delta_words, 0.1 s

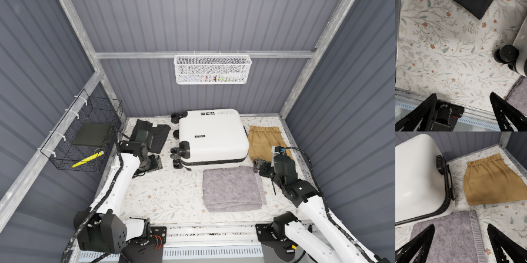R 321 714 392, -7 61 79, 96 25 -11, 90. L -228 717 356, -7 98 19, 94 0 35, 92. Camera 882, 0 77 64, 100 -1 0

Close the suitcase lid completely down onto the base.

done
